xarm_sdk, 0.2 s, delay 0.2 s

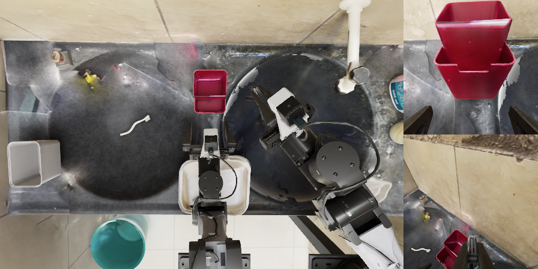R 479 116 313, 76 57 -30, 60 -80 0, 12. L 414 209 45, 94 3 -35, 1 -100 -4, 92. Camera 436 214 873, -6 1 -100, 0 -100 -1
right.set_servo_cartesian([479.3, 116.4, 313.4, 179.1, -72.3, 37.8])
right.set_gripper_position(107)
left.set_servo_cartesian([414.0, 208.5, 45.1, -174.0, -69.6, -4.9])
left.set_gripper_position(847)

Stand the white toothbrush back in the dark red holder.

right.set_servo_cartesian([506.3, 176.5, 302.6, 177.9, -70.9, 40.7])
right.set_gripper_position(62)
left.set_servo_cartesian([383.4, 249.8, 66.8, -161.5, -53.7, -21.2])
left.set_gripper_position(850)
